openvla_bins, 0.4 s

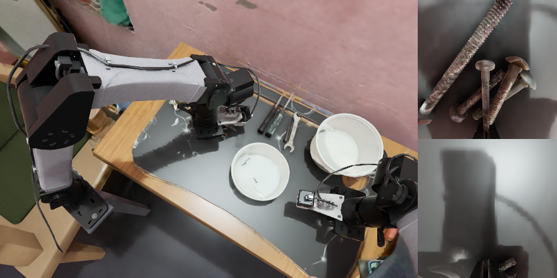R 288 183 573, -15 32 94, 27 -90 35, 6. L -11 -20 657, -4 37 93, 19 91 -36, 4. Camera 619, 0 -35 -94

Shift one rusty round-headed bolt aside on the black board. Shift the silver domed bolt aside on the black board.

127 123 112 127 129 127 0 127 121 109 128 130 129 0
